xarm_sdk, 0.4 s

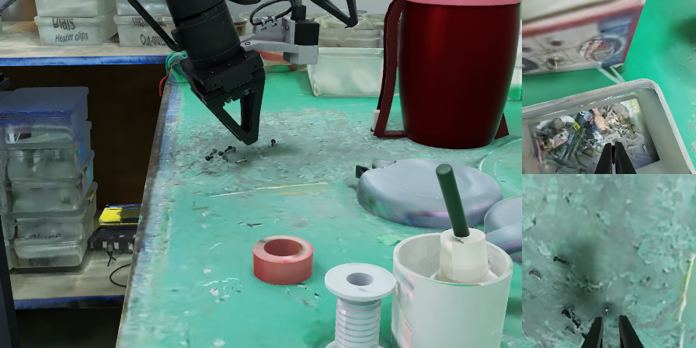R 428 5 40, 32 12 -94, 31 -95 -1, 16. L 602 367 113, 52 -21 -83, -35 -94 1, 5. Camera 420 -713 256, 3 94 -35, 100 -4 -1
right.set_servo_cartesian([428.1, 4.7, 40.0, -179.3, -20.0, 17.7])
right.set_gripper_position(148)
left.set_servo_cartesian([601.8, 366.6, 113.0, 179.2, -34.3, -20.2])
left.set_gripper_position(43)

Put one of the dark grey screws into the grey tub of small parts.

right.set_servo_cartesian([426.6, 7.4, 29.6, -179.4, -19.0, 18.3])
right.set_gripper_position(151)
left.set_servo_cartesian([601.3, 367.1, 89.1, 179.4, -34.0, -20.1])
left.set_gripper_position(17)
